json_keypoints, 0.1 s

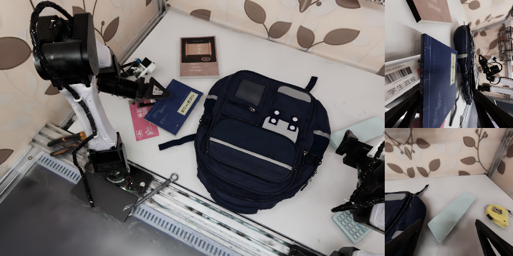R 360 -297 94, 96 5 -28, 3 -100 -8, 93. L 269 304 51, 40 -81 -44, -11 -52 85, 92. Camera -122 2 706, 44 22 -87, 43 -90 0
{"right": {"points": [244.5, -303.5, 126.9, 357.8, -240.7, 98.3, 361.4, -353.4, 89.0]}, "left": {"points": [221.4, 400.9, 103.7, 262.9, 275.4, 98.3, 274.7, 332.9, 3.5]}}

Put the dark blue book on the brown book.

{"right": {"points": [244.6, -303.5, 127.0, 357.9, -240.7, 98.5, 361.5, -353.4, 89.1]}, "left": {"points": [224.0, 400.2, 105.1, 266.1, 274.7, 99.2, 279.9, 334.2, 4.7]}}
